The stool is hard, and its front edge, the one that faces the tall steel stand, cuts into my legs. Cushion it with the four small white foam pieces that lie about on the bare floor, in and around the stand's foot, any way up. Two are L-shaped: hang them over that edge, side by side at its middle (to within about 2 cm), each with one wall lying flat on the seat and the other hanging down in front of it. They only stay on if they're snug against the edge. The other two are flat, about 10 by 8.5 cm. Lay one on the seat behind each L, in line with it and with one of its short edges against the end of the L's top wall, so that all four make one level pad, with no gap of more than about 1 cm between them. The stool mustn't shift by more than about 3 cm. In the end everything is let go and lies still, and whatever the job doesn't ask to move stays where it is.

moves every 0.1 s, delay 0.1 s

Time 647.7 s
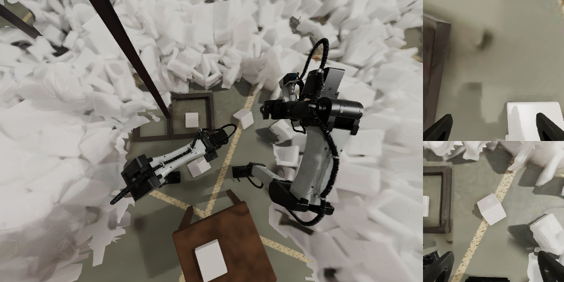C579 R568615310494588547600502509094 L500677272501600502547502412093

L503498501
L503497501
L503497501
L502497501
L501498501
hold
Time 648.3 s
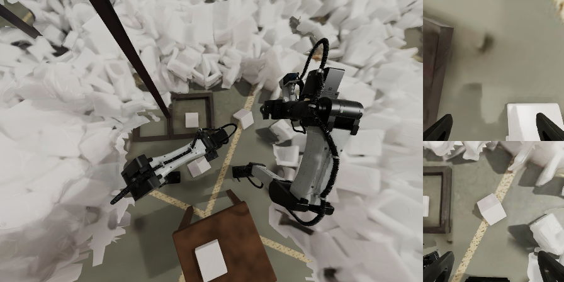C579 R568615310494588547600502509094 L500676273501600503547502412093

hold
L500499489500499499500
L501498479500498497500
L502495469500498496500
L500492465500498494500
L499491474500497495500
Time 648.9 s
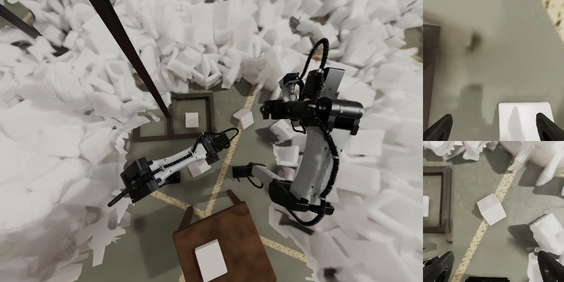C579 R568615310494588547600502509094 L502676267502600503546502411093

L498492477499496495500
L498495478498496496500
L496497476498497496500
L496497479498498496500
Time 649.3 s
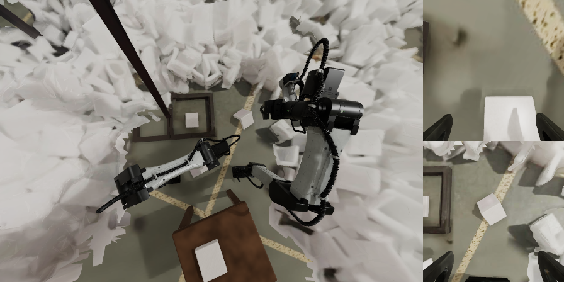C579 R568615310494588547600502509094 L503674262506600505547501412093

L495500482497498498500
L495504485497498500500
L495507486496498501500
L493509486496498502500
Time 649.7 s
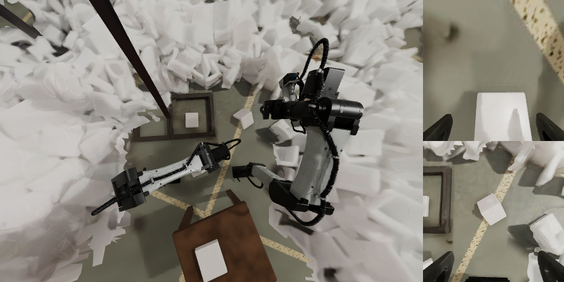C579 R568615310494588547600502509094 L503673258507600505548501412093

L492511486495499503500
L492513485495499503500
L492512487495499503500
L492512488495499503500
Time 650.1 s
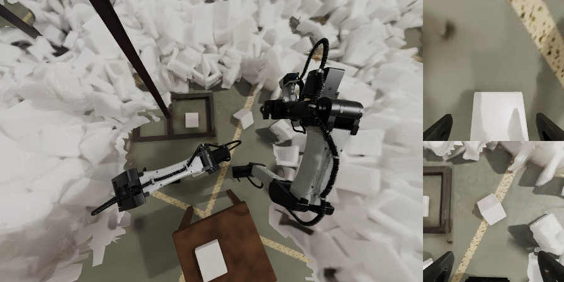C579 R568615310494588547600502509094 L503674257506600504549501413093

L493510489496499502500
L493510490496500502500
L493509490496500502500
L493509490496500502500
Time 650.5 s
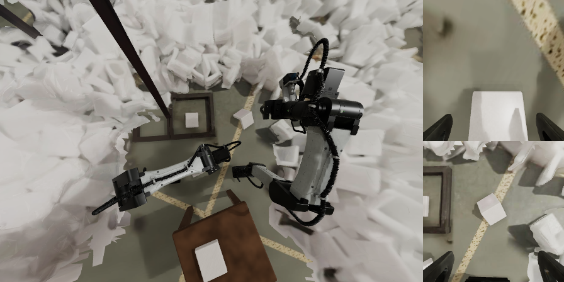C579 R568615310494588547600502509094 L503674256505600504549501413093

L495507491496500501500
L498504493497500500500
L500501497
hold
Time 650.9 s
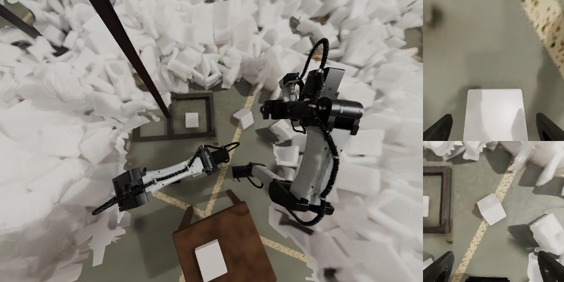C579 R568615310494588547600502509094 L501676254504600501550499413093

hold
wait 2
R499508505497498500500 L498506500499500503500
R497516509493496499500 L496512499498500506500
R495527515492493498500 L495517498497500508500
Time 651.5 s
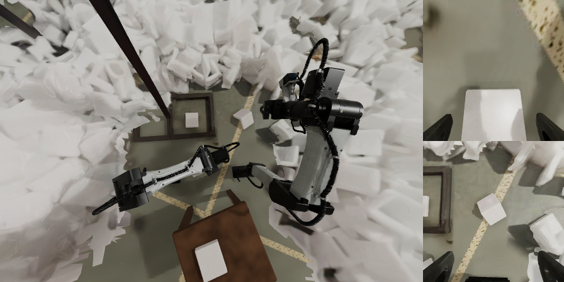C579 R568615310494589546600502509094 L501677254504600500550498413093

R494534519491490497500 L494518498497500508500
R491537519493488496500 L495515498498500507500
R490537521495487495500 L495513498498500506500
R490538522497487495500 L495513496498501506500
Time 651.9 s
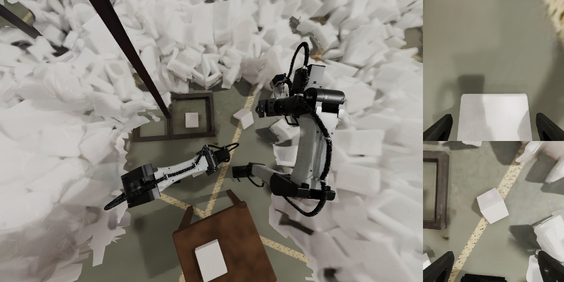C579 R567625315492593536598502517094 L500683253496600497550499413093

R491537523497486495500 L495514495498502507500
R492538524497487494500 L494514494498502507500
R492538524497487494500 L493514495498501507500
R491539522497487495500 L494509497498501505495
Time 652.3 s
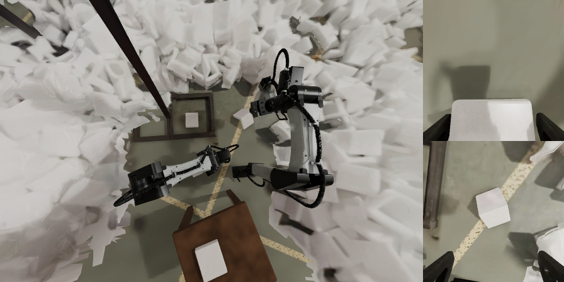C579 R564637320492595530596499529094 L499687252490599495548500412093

R491539521497487495500 L495506499499500504495
R491540521497487495500 L496502500500500502495
R490540521497487494500 L497500502500500501495
R490540521497486494500 L497500501500500501495
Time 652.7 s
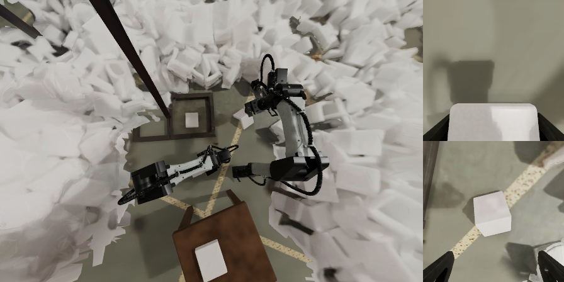C579 R562648326493597525592496540094 L498688252488599494548501412087

R490539521498486494500 L497499501500500501495
R490540520497487494500 L497499501500500502495
R490541518496487494500 L497499501500500502495
R492530512497490495500 L497499501500500502509
